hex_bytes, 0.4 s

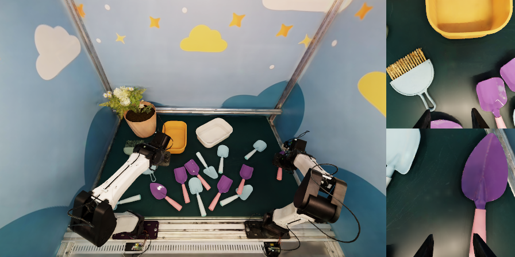R 517 801 440, 10 91 41, 93 6 -36, 45. L -139 724 406, 1 91 42, 100 0 -4, 44. Camera 872, 2 76 65, 100 -3 0

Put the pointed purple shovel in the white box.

7EA8A580D7A66F385D8407AC8897A07976E781584F
